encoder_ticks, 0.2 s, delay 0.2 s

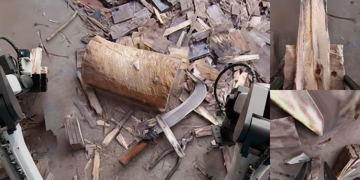R joints -15 143 76 -35 9 -28, 316 -281 20, -23 -10 -97, 25 -97 5, 30. L joints 34 146 83 3 13 22, 457 427 50, 53 8 -84, 14 -99 0, 89. Camera 47 -5 990, 41 5 -91, 13 -99 0
1882,3676,2915,1654,2152,1733,30,2433,3713,2994,2083,2201,2294,89

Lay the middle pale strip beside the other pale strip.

1880,3658,2912,1641,2147,1731,30,2434,3765,3008,2117,2203,2295,78
